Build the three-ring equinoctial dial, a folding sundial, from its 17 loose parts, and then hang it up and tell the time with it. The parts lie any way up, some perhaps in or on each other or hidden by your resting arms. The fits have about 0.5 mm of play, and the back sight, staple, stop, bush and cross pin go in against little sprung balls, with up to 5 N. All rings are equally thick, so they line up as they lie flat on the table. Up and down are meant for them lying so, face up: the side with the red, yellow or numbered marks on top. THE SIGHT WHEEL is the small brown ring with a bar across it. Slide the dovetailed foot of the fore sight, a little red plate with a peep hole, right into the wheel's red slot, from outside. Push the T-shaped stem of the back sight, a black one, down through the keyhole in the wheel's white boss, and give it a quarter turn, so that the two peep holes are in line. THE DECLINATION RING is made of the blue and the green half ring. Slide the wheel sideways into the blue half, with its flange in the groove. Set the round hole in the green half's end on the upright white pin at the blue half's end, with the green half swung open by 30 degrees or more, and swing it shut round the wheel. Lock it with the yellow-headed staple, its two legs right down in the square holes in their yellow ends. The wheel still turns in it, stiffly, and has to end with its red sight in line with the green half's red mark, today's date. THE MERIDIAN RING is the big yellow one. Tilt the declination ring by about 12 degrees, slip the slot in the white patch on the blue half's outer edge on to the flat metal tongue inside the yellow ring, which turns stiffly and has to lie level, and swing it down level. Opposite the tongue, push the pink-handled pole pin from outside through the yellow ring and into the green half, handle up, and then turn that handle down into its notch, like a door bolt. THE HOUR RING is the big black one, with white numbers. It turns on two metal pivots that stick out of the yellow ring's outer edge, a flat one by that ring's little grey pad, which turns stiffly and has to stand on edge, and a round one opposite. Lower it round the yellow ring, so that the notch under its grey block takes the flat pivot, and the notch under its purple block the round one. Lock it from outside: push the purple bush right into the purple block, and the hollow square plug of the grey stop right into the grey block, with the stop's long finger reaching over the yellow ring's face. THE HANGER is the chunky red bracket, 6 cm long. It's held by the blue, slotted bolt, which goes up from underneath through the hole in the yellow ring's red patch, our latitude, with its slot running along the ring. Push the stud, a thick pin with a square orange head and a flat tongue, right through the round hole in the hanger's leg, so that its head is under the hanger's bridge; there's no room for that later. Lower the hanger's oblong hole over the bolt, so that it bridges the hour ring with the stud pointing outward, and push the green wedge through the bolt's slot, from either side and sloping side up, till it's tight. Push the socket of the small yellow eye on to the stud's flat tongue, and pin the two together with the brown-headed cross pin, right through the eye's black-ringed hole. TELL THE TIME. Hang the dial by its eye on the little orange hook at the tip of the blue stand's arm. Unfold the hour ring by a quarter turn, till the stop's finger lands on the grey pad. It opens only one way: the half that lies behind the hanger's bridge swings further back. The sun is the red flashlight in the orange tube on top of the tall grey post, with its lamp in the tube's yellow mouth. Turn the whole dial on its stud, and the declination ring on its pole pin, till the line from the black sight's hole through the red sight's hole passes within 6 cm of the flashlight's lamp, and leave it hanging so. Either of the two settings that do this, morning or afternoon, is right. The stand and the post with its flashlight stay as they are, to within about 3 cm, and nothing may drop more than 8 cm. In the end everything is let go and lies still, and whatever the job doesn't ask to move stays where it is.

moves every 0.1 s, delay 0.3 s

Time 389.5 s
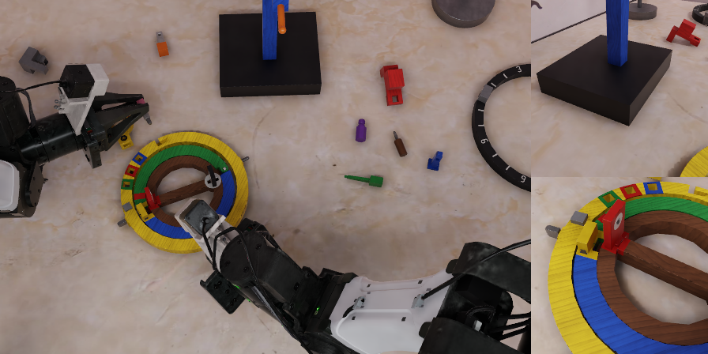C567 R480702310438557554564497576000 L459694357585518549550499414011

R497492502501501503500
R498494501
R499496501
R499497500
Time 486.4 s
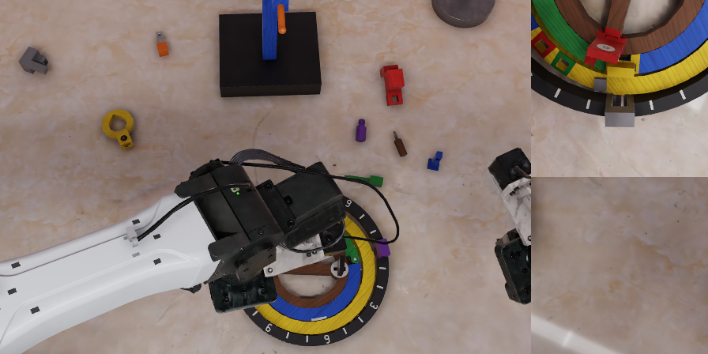C567 R570680302482591537590501543000 L492684295495599511522512403029

L503516504501500498500
L502525505
L500532504
L499532503499500500500
L500529503
L501519502
L501516501
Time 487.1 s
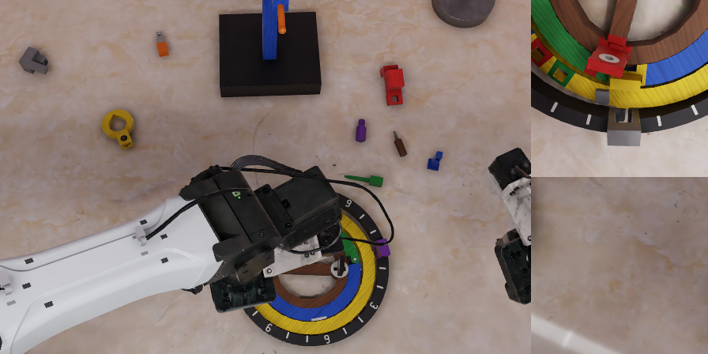C567 R570680302482591537590501543000 L492690296495599511522512403029

L501515500
L499516499
L498517499
L498513498
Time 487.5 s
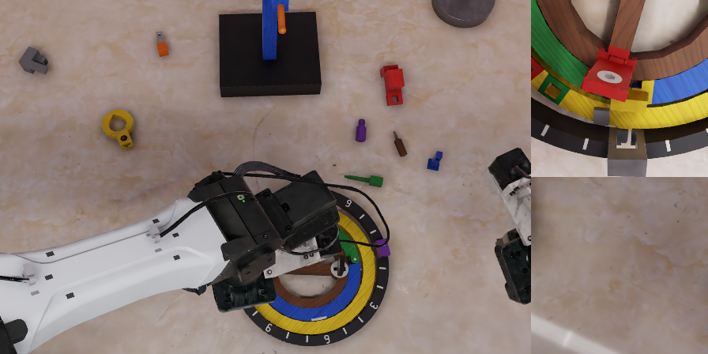C567 R570680302482591537590501543000 L492695298495599512522512403029

L499513498
L498513498
L498512498
L497513498
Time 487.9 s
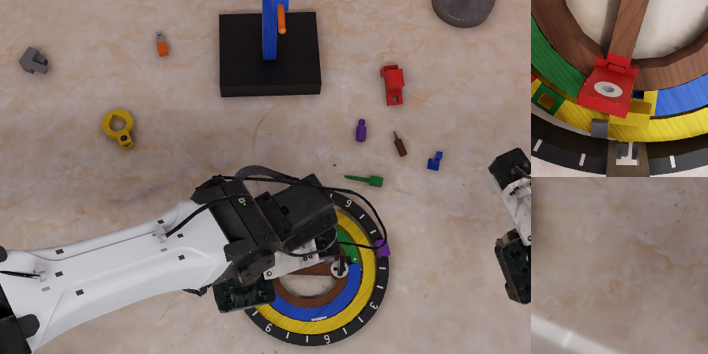C567 R570680302482591537590501543000 L492698298495599512522512403029

L497514497
L496513497
L496511496
L496511496
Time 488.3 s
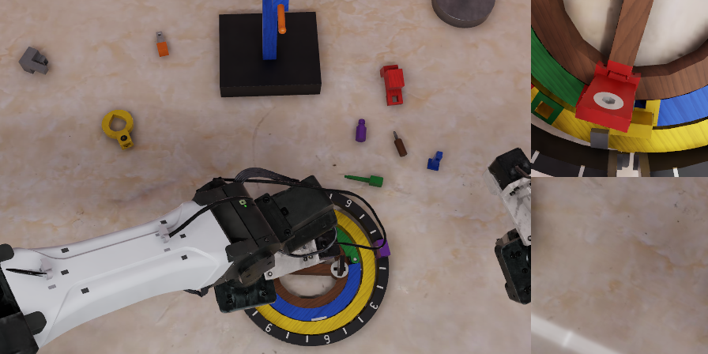C567 R570680302482591537590501543000 L493700298496599512522513403029

L496511496
L496511496
L496511496
L496511496
L496511496
L496511496
L496511496
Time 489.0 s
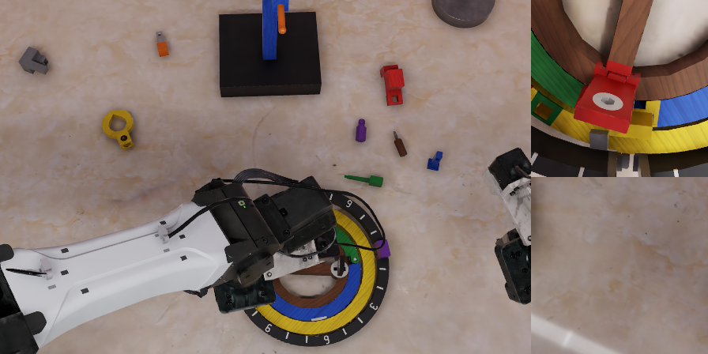C567 R570680302482591537590501543000 L492700298496599512522513403029

L496511496
L496511496
L496511496
L496505494498500502500
L496498492498501502500
L496492492498501502500
L497485492
L497479491
L500473492
L502465493
L503458493
L504457493
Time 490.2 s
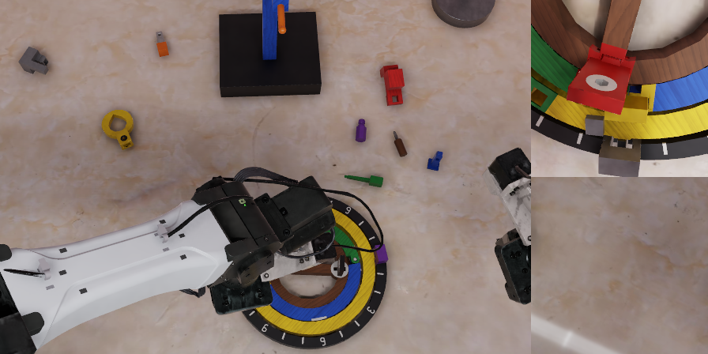C567 R570680302482591537590501543000 L491699297493599510521511403029

L504461493
L501473492
L499482492
L499487492
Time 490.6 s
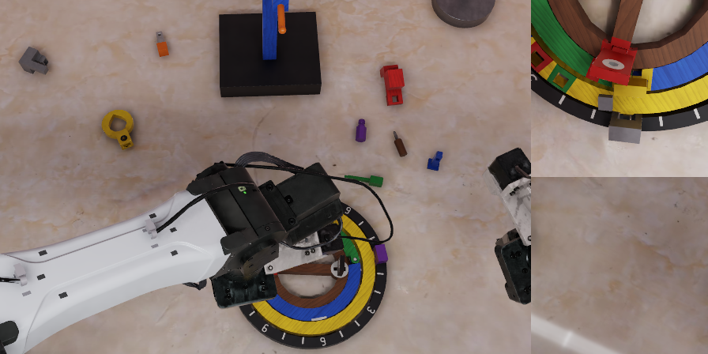C567 R570680302482591537590501543000 L492691297494599511521512403029

L500487494
L502487495502499497500
L503487495502499496500
L503488496502499497500
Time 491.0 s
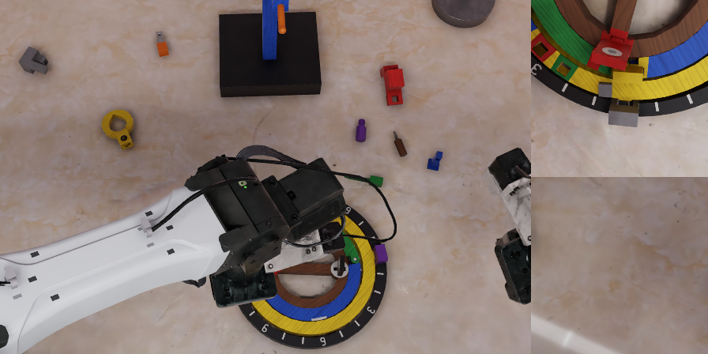C567 R570680302482591537590501543000 L492688297492599510520511403029

L502492498
L501498500
L500501500
hold
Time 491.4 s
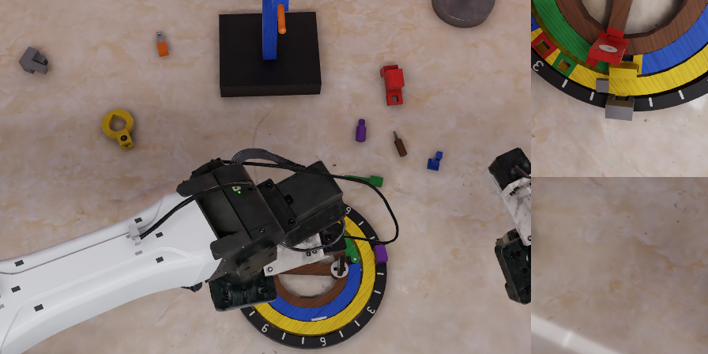C567 R570680302482591537590501543000 L492685296495599511521512403029

hold
L502509502499501499500
L504518503
L504527503
L503536501497502500500
L502538501496502500500
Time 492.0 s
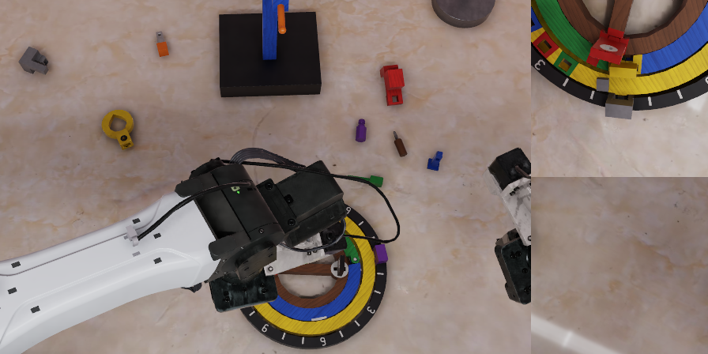C567 R570680302482591537590501543000 L493684296495599511522512403029

L502537501496502501500
L502529501497502500500
L502524502497501500500
L500523501497501500500
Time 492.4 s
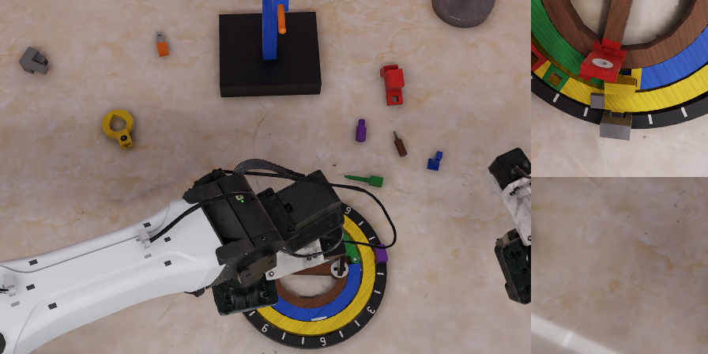C567 R570680302482591537590501543000 L493691296496599511522512403029

L499524501497501501500
L497525500496501502500
L497521500497501502500
L496521500497501502500
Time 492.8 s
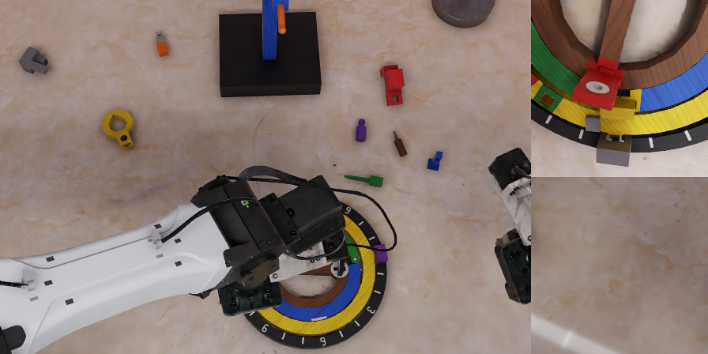C567 R570680302482591537590501543000 L494694296497599512521512403029

L495521500497501502500
L495520500497501502500
L495521500496501502500
L495522500496501502500
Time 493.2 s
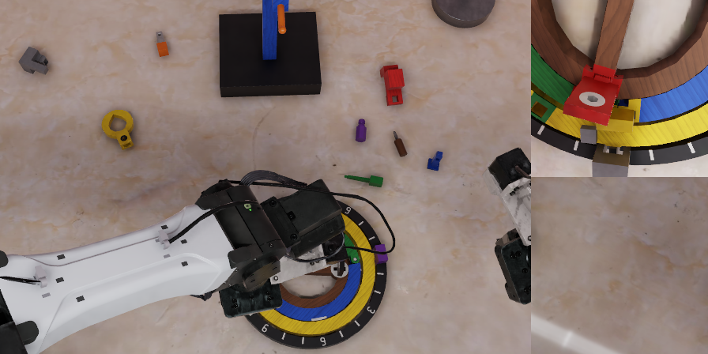C567 R570680302482591537590501543000 L494697296497599511521512403029

L494520500496501502500
L494518499496501502500
L495515498497501502500
L495514498497501502500
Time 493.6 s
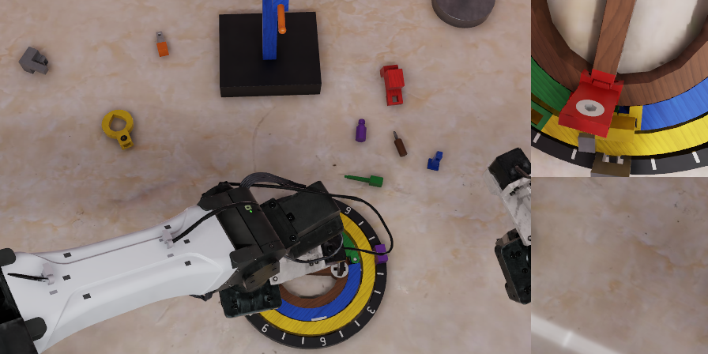C567 R570680302482591537590501543000 L494700297497599511521512403029

L495514498496501502500
L496512498497501502500
L497507499
L499503499
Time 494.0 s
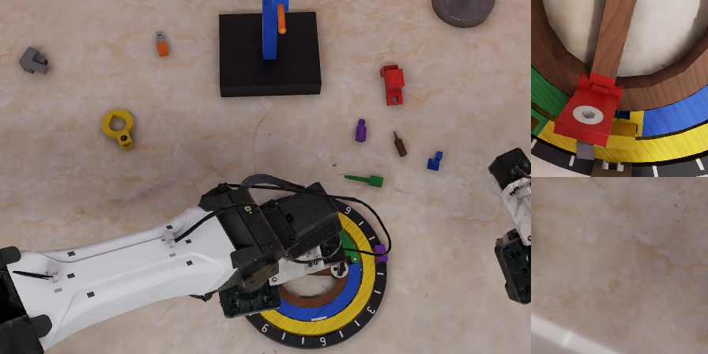C567 R570680302482591537590501543000 L494701297497599511521511403029

hold
hold
hold
hold
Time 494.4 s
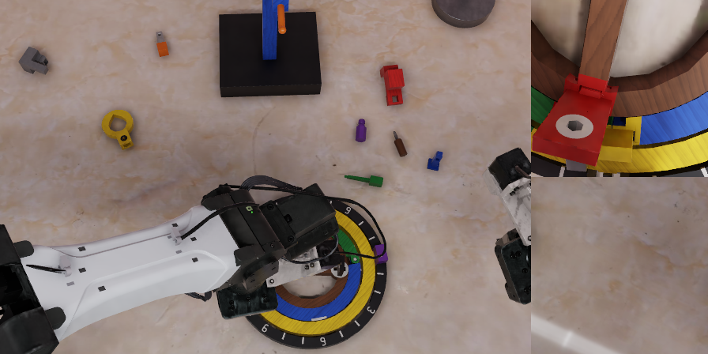C567 R570680302482591537590501543000 L493704296495600509520509402029

L500500500500499500481
L500500500500499500481
L500500500500500500490
hold
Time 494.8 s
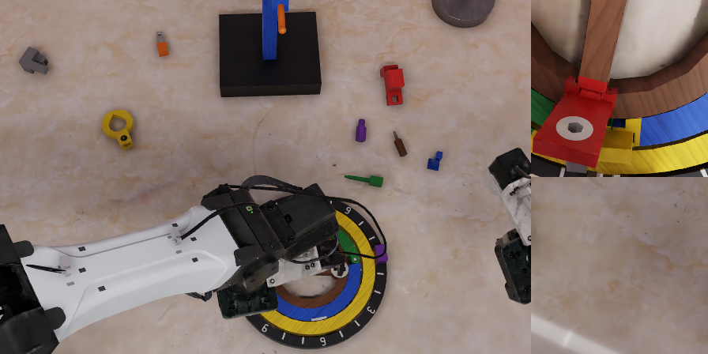C567 R570680302482591537590501543000 L493704296496600509520509402024

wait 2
L498495499499500501500
L497490498
L500481499
L504471500500501498500
L504469504499501492500
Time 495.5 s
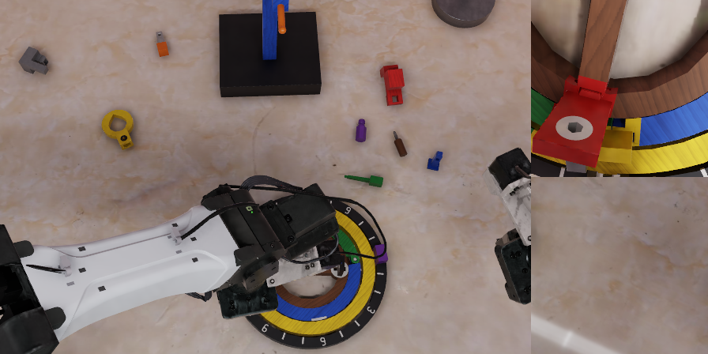C567 R570680302482591537590501543000 L493704296496600509520509402010

L500471504498502488500
L495475506497502486500
L492482506497502485500
L496494502498503488500
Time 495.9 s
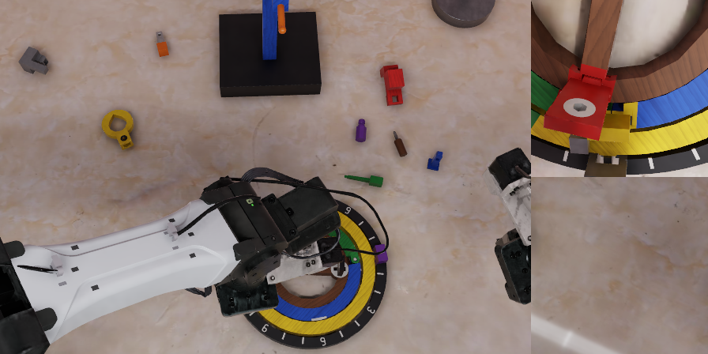C567 R570680302482591537590501543000 L493700297496600506520507402010

L501500500499503491500
L507501500501504493500
L508500501502503494500
L507500502502502495500
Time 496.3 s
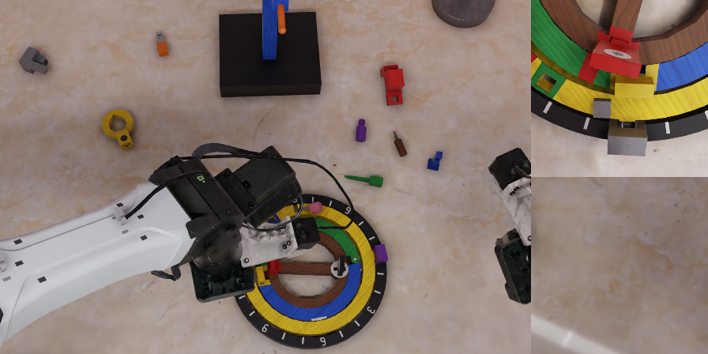C567 R570680302482591537590501543000 L488698298505600501522500402010

L506500502502502496500
L505500502501501497500
L504502501501501497500
L503502500
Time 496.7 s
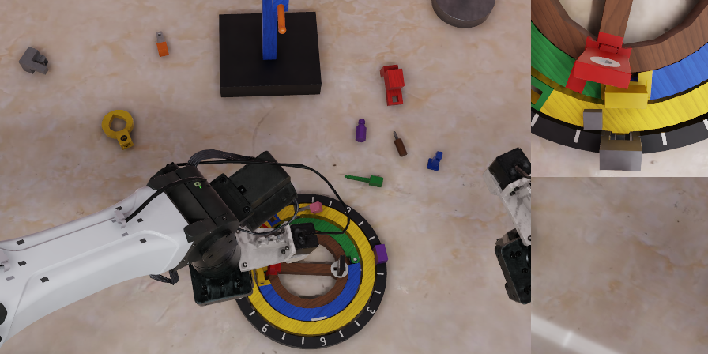C567 R570680302482591537590501543000 L489700298508600501520499402010

L502501500
L503499501
L504498501
L503498501
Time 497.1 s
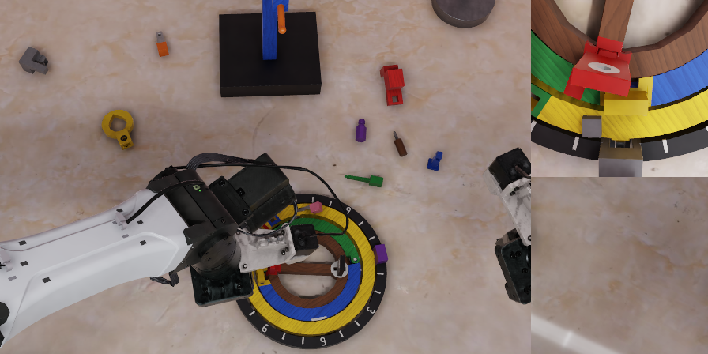C567 R570680302482591537590501543000 L489701298509600501520499402010

L503498501
L502498500
L501498500
L501498500
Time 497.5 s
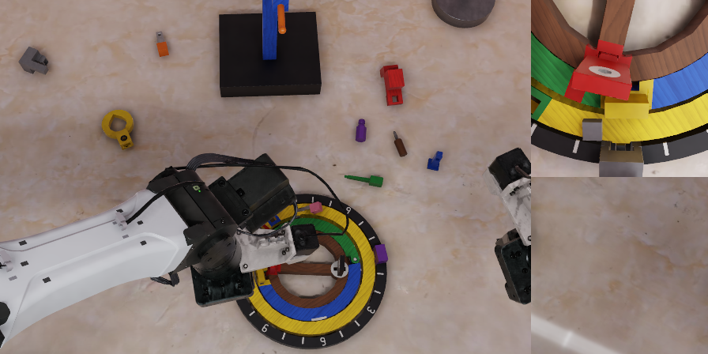C567 R570680302482591537590501543000 L490701298510600501520499402010

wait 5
L497487501500502501500
L494476502500503502500
L485473514501505504534
L478473525502507506534
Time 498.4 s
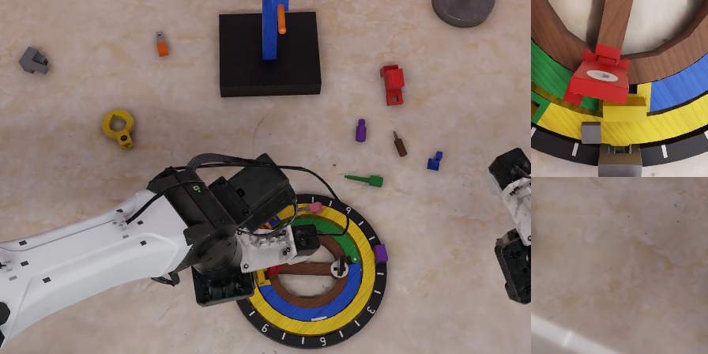C567 R570680302482591537590501543000 L490701298511599501519499402010

L475481526502507507518
L471489527501509510500
L469495527501510511500
L466498532501510512500
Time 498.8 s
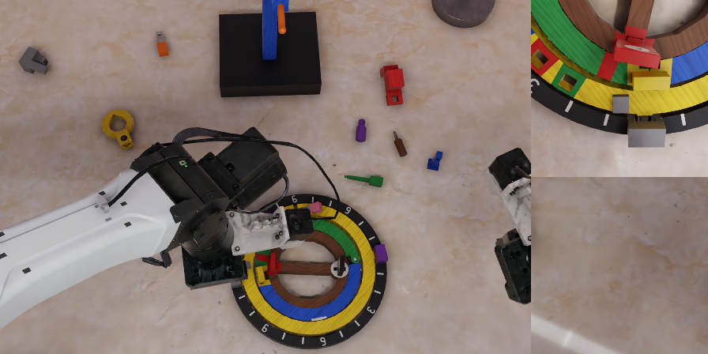C567 R570680302482591537590501543000 L486695303509600502516500401043

L473502523500508511500
L473502523500509511500
L472501526500510512500
L467500533500509513500
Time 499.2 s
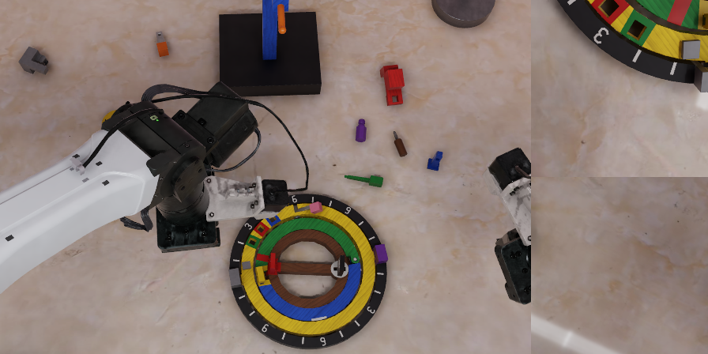C567 R570680302482591537590501543000 L478692312503600503510503401043

L473500526500507511500
L473501524499508511500
L472500525499509512500
L467500532499509512500
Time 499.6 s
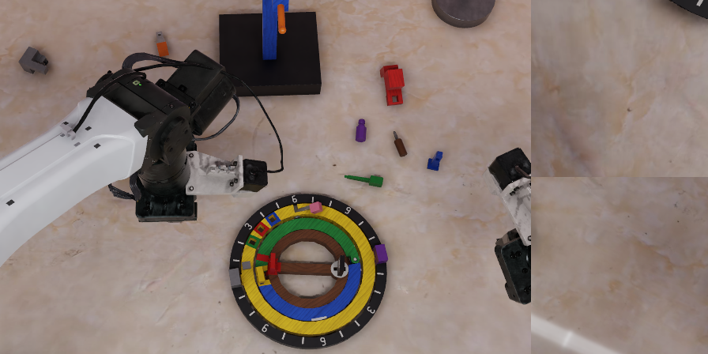C567 R570680302482591537590501543000 L472692320497600504504504400043

L472501524499507511500
L472501523499508511500
L471501524498509512500
L467501531499510513500
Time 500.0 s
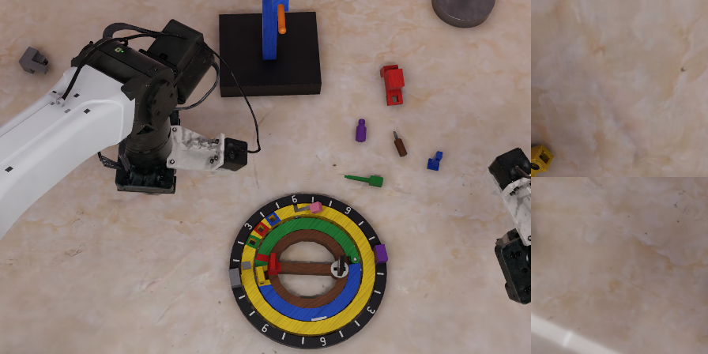C567 R570680302482591537590501543000 L463691330490599506497506400043

L472501525499507511500
L472501523498508511500
L471500525498509512500
L466501531498509513500
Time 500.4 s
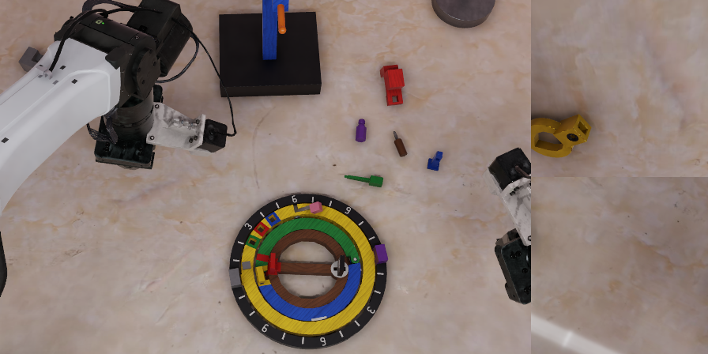C567 R570680302482591537590501543000 L455691339483598508490507401043

L472502523498507511500
L472502522497507512500
L471501524497508512500
L467501532498508513500
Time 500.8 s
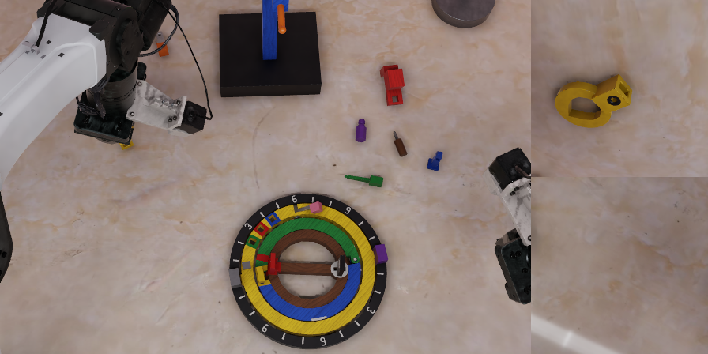C567 R570680302482591537590501543000 L448690348477597511483507402043

L471503523497506511500
L471503521497507511500
L471502523497508512500
L467502530497508512500
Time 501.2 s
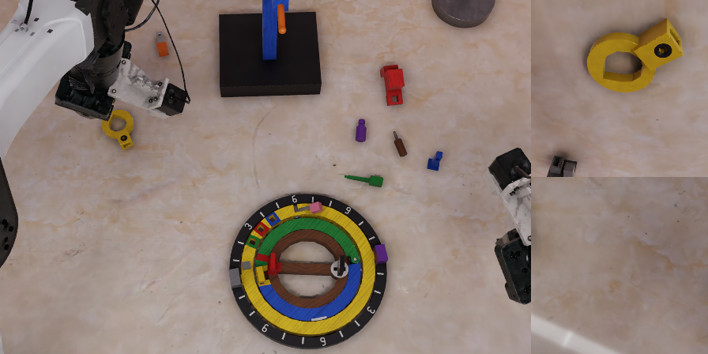C567 R570680302482591537590501543000 L442690356471595514477507403043

L472503523497506511500
L473504519496506511500
L477504516496506510500
L478503520497505509500
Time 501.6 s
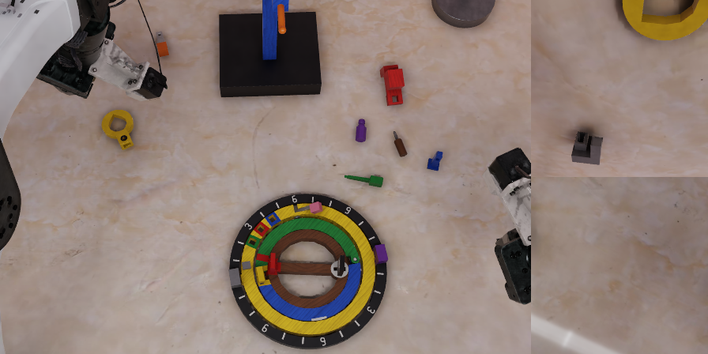C567 R570680302482591537590501543000 L433689366465592517470507405043

L478504517497504509500
L480505513497503508500
L485506507496502507500
L488506506497502506500
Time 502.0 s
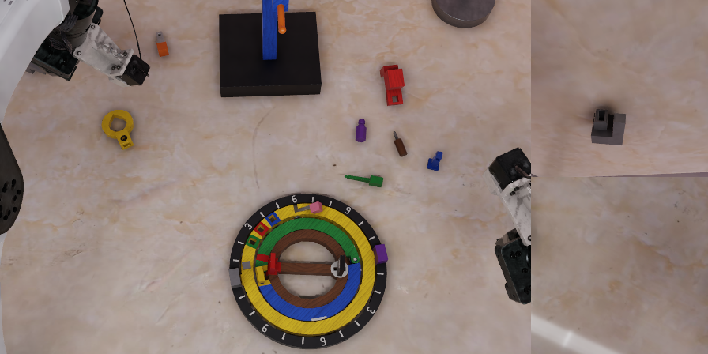C567 R570680302482591537590501543000 L427689373461590520465505406043

L489506505497502506500
L488506506497501506500
L488506508498501506500
L488507508498500506500
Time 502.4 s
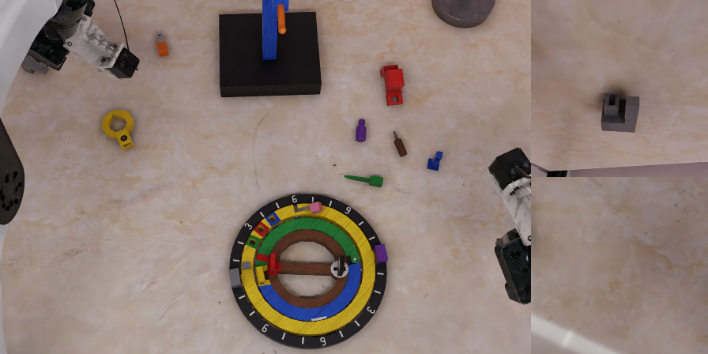C567 R570680302482591537590501543000 L424689376459589521462504407043

L488507506497500506500
L490507504498500505500
L492507501497500504500
L493507499497500504500
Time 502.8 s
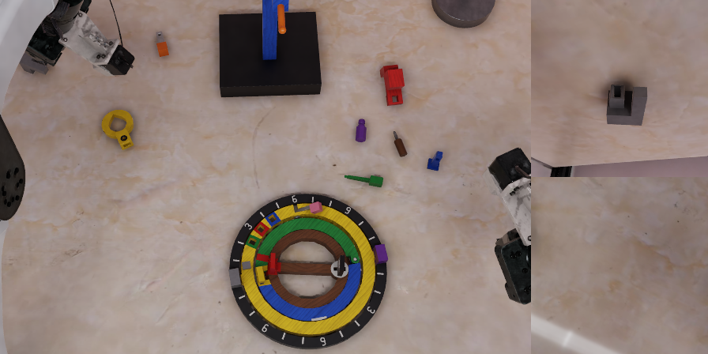C567 R570680302482591537590501543000 L422688379457588522461504408043

L494507499497499504500
L494507499497499504500
L494507499497499504500
L495506499498499503500
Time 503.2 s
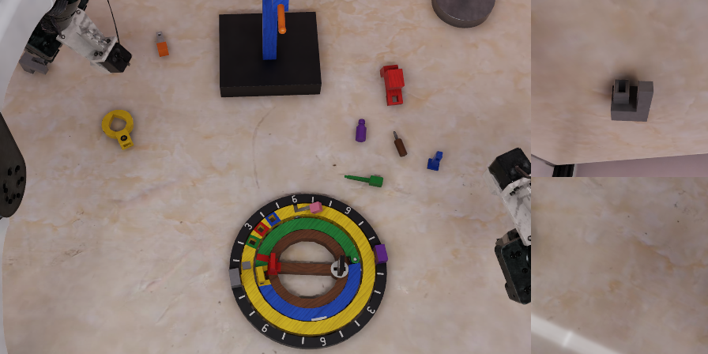C567 R570680302482591537590501543000 L421688380457587522460503408043

L497504499
L498500499
hold
hold
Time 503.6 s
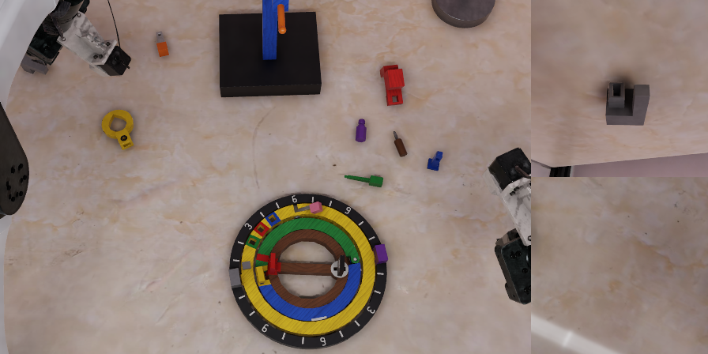C567 R570680302482591537590501543000 L420690380454587520461501408043

hold
hold
L497507503
L493514506501501500500
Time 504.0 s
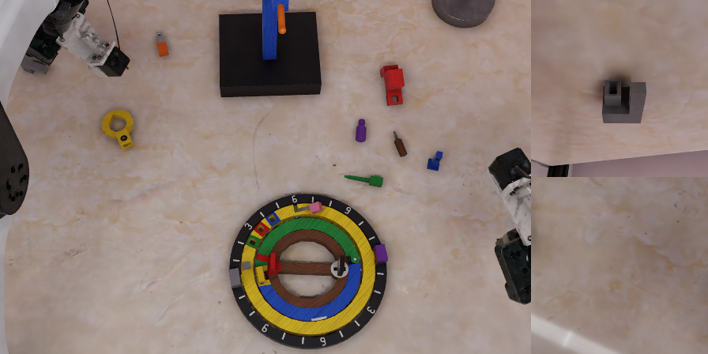C567 R570680302482591537590501543000 L419690379453586520461500408043

L490522507
L488528507
L489529506
L491527507
L496518506
L498515506
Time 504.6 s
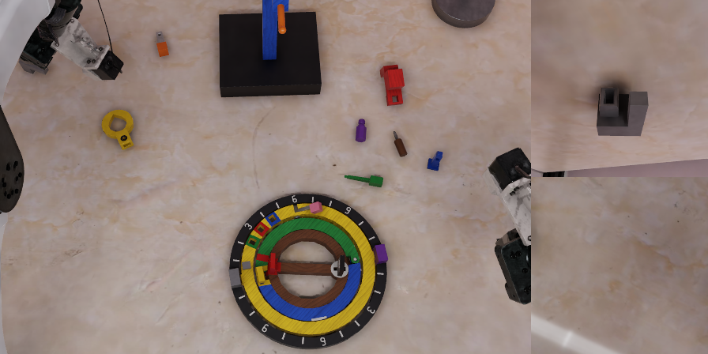C567 R570680302482591537590501543000 L416695380453586519462500408043

L499513504
L498515502
L497517501
L498514501
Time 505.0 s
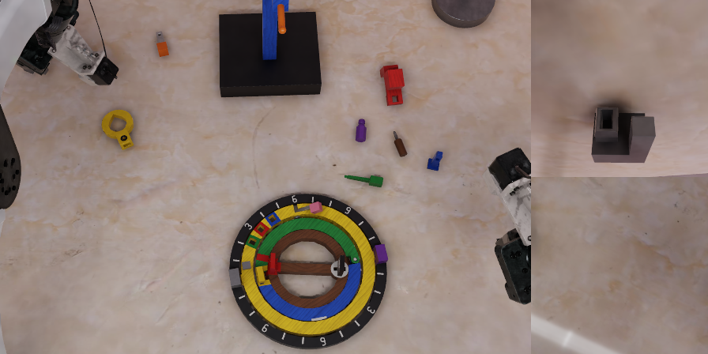C567 R570680302482591537590501543000 L413700382453586520461500408043

L499514501
L499513501
L500512501
L499513500498501499500
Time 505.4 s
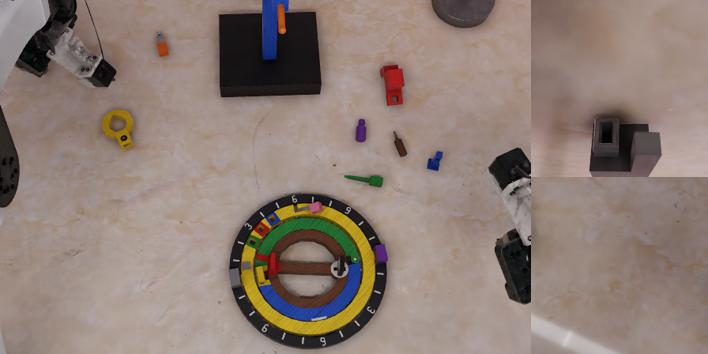C567 R570680302482591537590501543000 L412702382452586520461500408043

L499515500
L500512500
L501507501
L502503502
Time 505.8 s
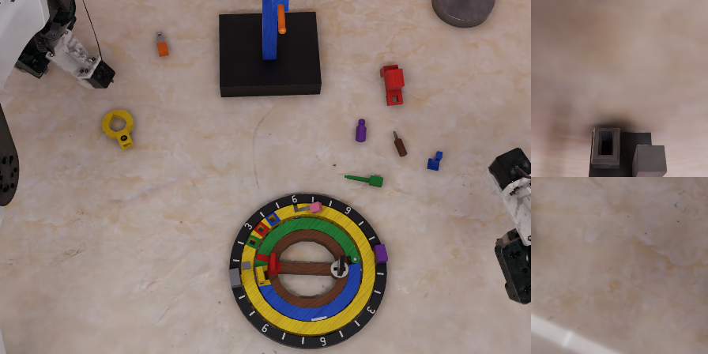C567 R570680302482591537590501543000 L411704383452586520461500408043

L502503502
L502502502
L502502502
L502503501
L502503500
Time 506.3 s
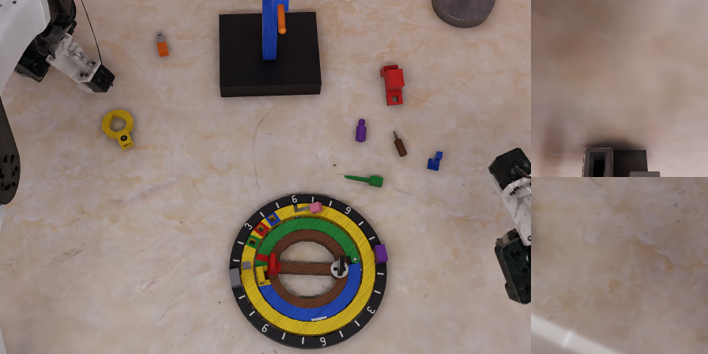C567 R570680302482591537590501543000 L410706382452586519461499408043

L502503499
L501503498
L501501499
hold
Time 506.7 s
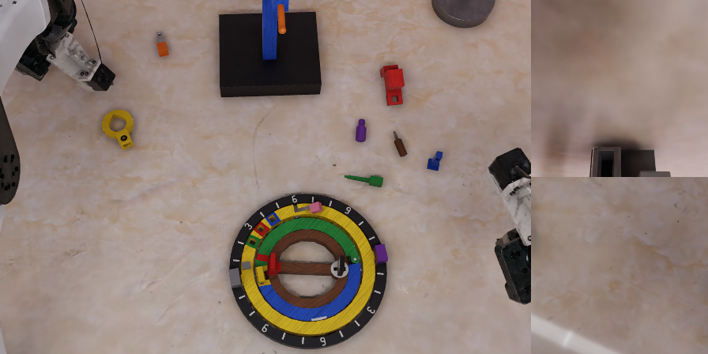C567 R570680302482591537590501543000 L411706383453586520461500408043

hold
hold
L500499500500500500475
L500499500500500500475
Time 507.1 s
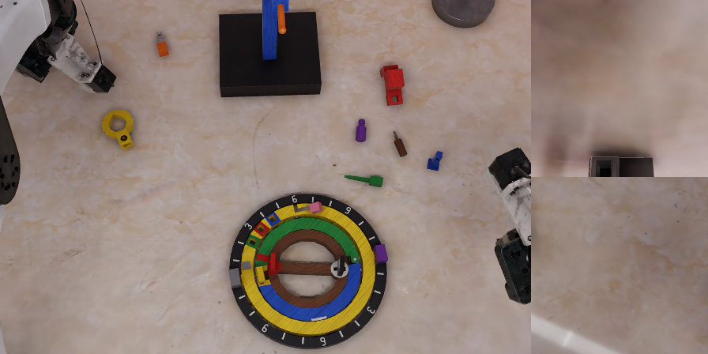C567 R570680302482591537590501543000 L411707383453586520460499408043

L500499500500500500486
L500499500500500500490
L500499501500500500490
L500499501501500500490
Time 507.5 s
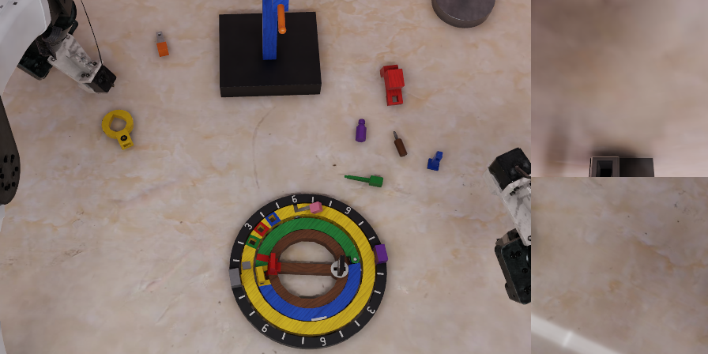C567 R570680302482591537590501543000 L411707383454586520460500408029

L500494499500500500490
L500489498
L502479499500499500490
L504468500502498500490
L511468490503496500490
L519476477502494500490
L525481464501492500490
L531479463503491500490
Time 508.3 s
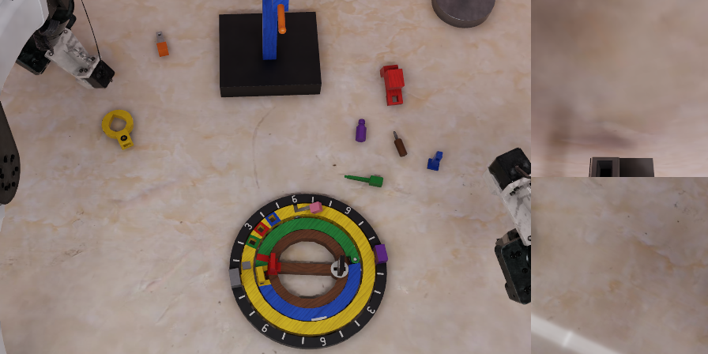C567 R570680302482591537590501543000 L411703383454586519461500408029

L532478464505491501490
L520479476506492501490
L518481476505492502490
L519482473505491502490
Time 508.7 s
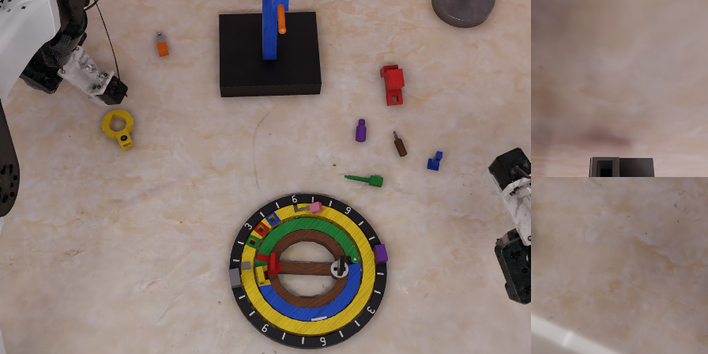C567 R570680302482591537590501543000 L418703372454588514466496406029

L522483464504490502490
L519482472504493502490
L520482473505492502490
L520483471505491502490
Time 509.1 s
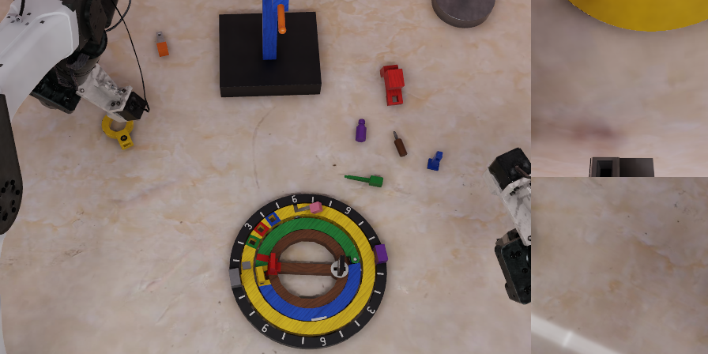C567 R570680302482591537590501543000 L424702363453587511472497404029

L523485462503490502490
L517484471503493502490
L518484470503492502490
L519485467504491501490
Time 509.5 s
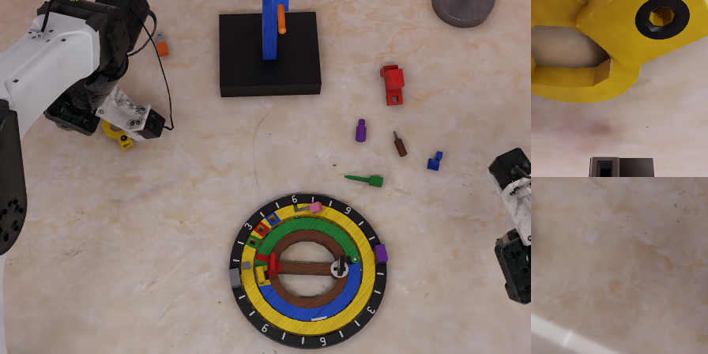C567 R570680302482591537590501543000 L431702354452587509478498402029

L522486460503490501490
L518486469503493501490
L520487469503492500490
L520488466502491500490
